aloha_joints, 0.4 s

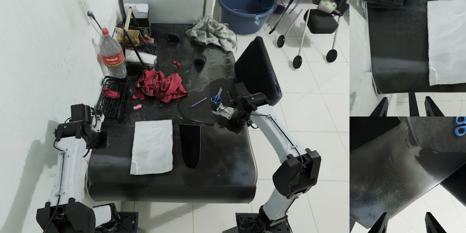R joints 18 103 98 -71 4 -40, 373 -198 189, 25 2 -97, 82 -54 20, 49. L joints 11 76 74 -71 4 10, 274 349 209, 30 -1 -95, -1 -100 1, 49. Camera -88 39 976, 54 2 -84, 1 -100 -1
[0.188, 1.333, 1.298, -1.238, 0.070, 0.178, 0.52, 0.321, 1.804, 1.710, -1.235, 0.065, -0.694, 0.51]

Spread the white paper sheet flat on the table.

[0.188, 1.333, 1.298, -1.238, 0.070, 0.178, 0.53, 0.311, 1.744, 1.680, -1.223, 0.088, -0.676, 0.52]
